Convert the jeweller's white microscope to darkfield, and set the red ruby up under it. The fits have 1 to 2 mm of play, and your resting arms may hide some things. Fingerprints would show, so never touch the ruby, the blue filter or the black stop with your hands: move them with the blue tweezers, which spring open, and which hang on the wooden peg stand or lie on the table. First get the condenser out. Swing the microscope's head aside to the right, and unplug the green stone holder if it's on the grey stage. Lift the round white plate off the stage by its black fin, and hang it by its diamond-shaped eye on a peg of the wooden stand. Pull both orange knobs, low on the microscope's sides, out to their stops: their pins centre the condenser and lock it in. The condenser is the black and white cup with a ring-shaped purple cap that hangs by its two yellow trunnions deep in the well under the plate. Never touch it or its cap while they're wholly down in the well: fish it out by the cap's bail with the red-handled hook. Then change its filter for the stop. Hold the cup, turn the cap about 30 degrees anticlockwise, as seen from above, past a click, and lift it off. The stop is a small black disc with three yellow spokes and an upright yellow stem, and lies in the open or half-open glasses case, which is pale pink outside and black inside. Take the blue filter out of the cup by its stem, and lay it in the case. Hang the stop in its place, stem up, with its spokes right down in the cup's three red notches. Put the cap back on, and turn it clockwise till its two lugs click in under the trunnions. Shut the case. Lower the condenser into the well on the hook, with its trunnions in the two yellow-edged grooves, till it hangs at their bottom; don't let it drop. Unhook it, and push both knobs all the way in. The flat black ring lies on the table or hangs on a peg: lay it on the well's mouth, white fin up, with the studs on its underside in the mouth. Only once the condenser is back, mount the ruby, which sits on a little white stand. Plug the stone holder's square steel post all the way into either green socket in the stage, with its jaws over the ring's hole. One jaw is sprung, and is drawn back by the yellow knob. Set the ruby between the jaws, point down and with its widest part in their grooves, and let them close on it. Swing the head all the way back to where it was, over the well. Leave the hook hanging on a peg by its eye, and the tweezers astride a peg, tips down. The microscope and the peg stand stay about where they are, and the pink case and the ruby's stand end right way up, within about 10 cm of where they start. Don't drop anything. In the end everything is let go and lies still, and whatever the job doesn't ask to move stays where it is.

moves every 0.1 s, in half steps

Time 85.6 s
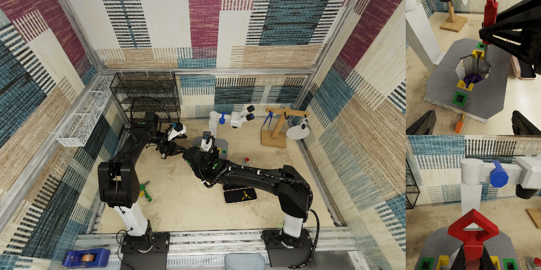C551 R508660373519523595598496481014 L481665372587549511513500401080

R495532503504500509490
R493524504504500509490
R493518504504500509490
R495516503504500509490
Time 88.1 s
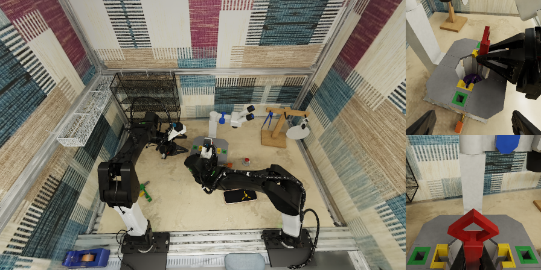C551 R507672374518522596598501481014 L481665372587549511513500401080

hold
hold
hold
R499500503
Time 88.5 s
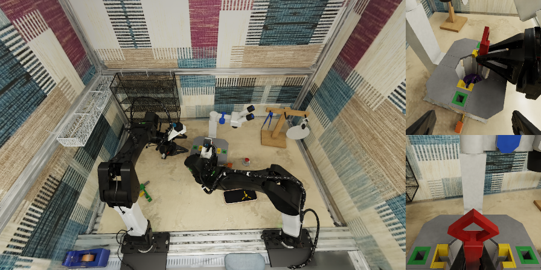C551 R507672374518522596598501482014 L481665372587549511513500401080

R502500504
R502500504
R502500504
R502500504
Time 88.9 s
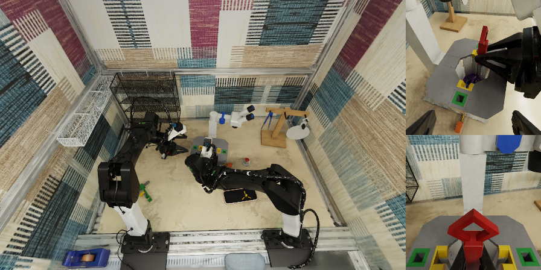C551 R507672374518522596598501482014 L481665372587549511513500401080

R502502504499500498490
R502502504
hold
hold
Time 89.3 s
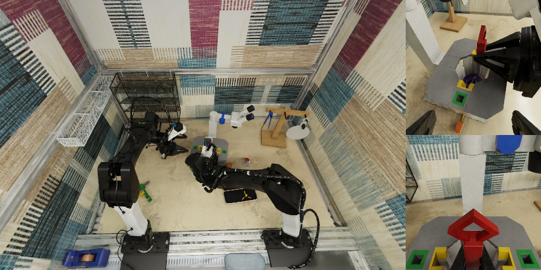C551 R508672375518522596598500482014 L481665372587549511513500401080

hold
R500502504
R499502507
R501502511
R502500513
R500496513
